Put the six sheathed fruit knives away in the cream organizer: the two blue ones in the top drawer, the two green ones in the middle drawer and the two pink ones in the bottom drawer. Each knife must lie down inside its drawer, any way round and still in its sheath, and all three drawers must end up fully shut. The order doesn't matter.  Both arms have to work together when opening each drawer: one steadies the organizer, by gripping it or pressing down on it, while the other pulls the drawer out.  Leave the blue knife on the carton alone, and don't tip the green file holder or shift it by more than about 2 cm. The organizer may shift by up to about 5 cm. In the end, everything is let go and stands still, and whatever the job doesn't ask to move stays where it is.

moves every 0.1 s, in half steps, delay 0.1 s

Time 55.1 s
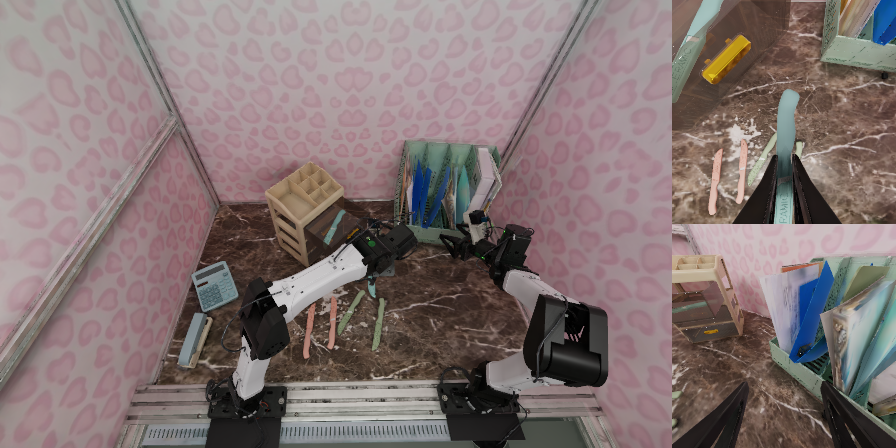C550 R588673389447527580583502555075 L521667362506584553600496495017

L420360536512512499490
L420372538510514500490
L428404545510518500490
L440432550508520500490
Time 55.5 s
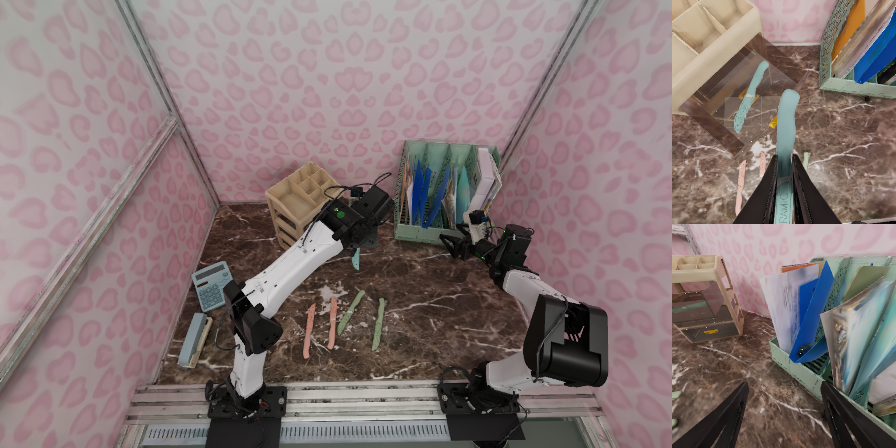C550 R588673389447527580583502555075 L511650371509581558600495493017

L460464542506520501490
L478482550508522498490
L491498561507524496490
L496506573510524492490
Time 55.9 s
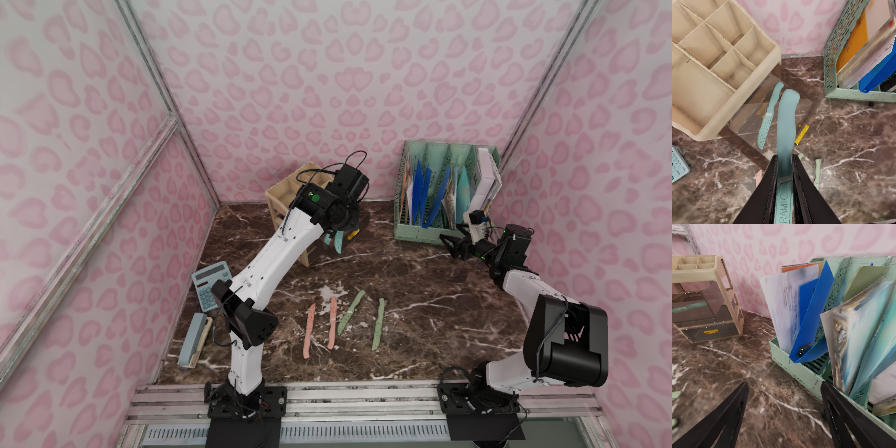C550 R588673389447527580583502555075 L501645381512580559599496485017

L503508559508520492490
L512514553509518494490
L519508547508518492490
L516508546508516492490
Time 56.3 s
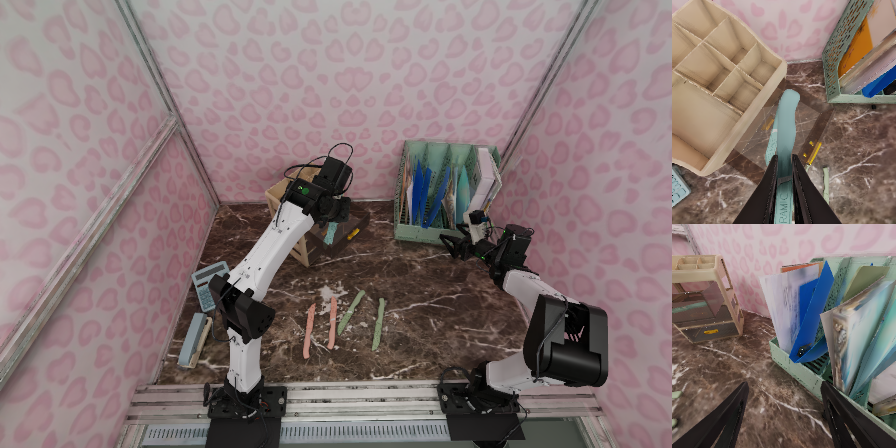C550 R588673389447527580583502555075 L499648388516579559598495480017

L510508543508514492490
L508506537509510494490
L511502530509510494490
L514498528509508494490
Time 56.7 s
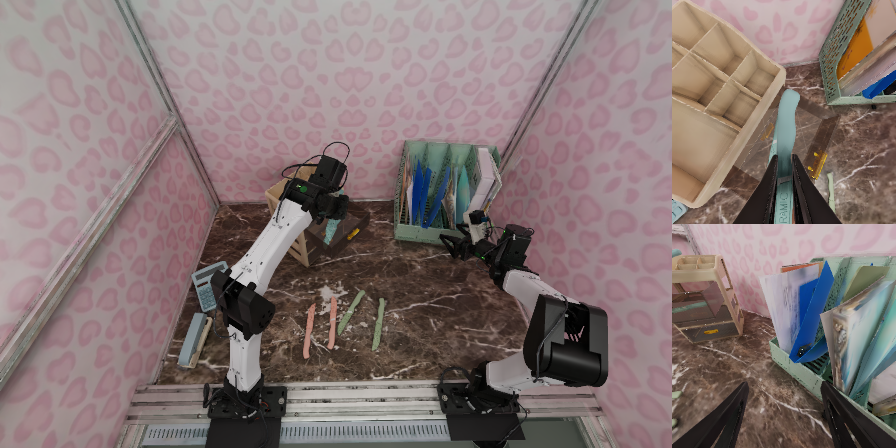C550 R588673389447527580583502555075 L498651394520578559597494475017

L512500528507508494490
L510502526507506494490
L508502527507506494490
L509494523507506494490
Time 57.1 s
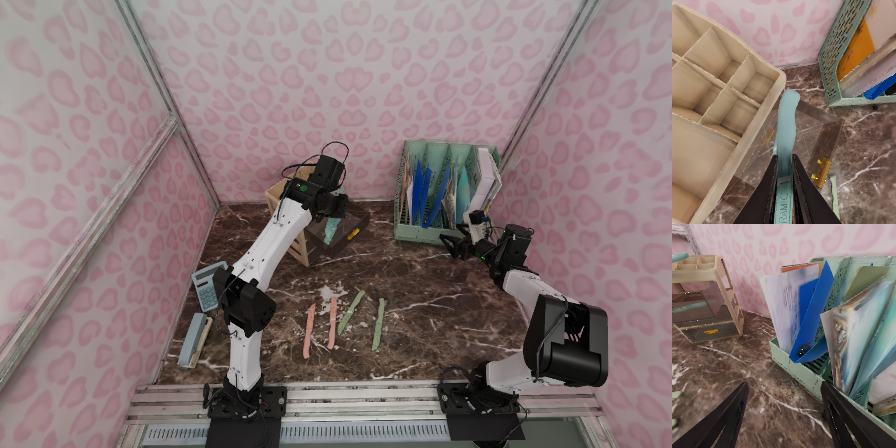C550 R588673389447527580583502555075 L498652397521578559596494473017

L512492516507506494490
L513494511505504495490
L512488510507504494490
L512486510507502494490
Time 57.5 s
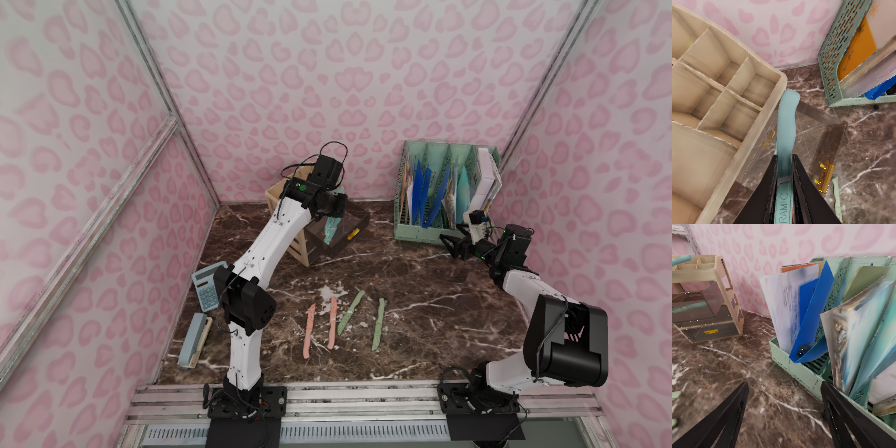C550 R588673389447527580583502555075 L498653397522578559596494472017

L512486510507502494490
L510488508507502494490
L508490506505502495490
L505494503
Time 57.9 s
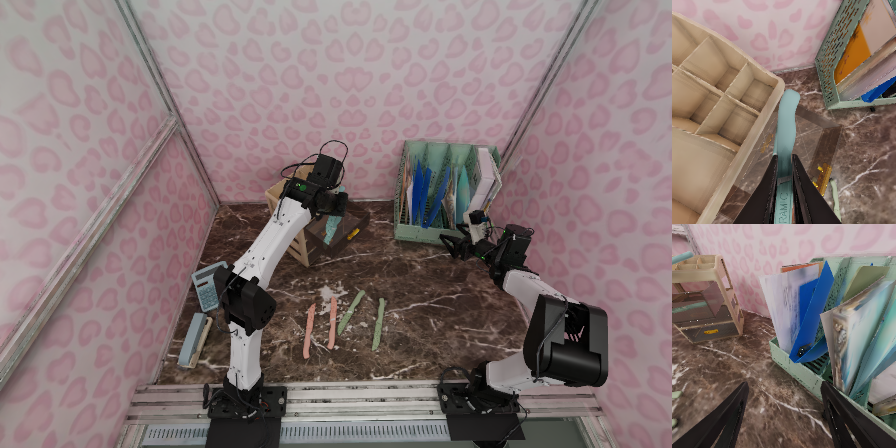C550 R588673389447527580583502555075 L499652398524576561595493471017

hold
hold
L497502497
L497500497
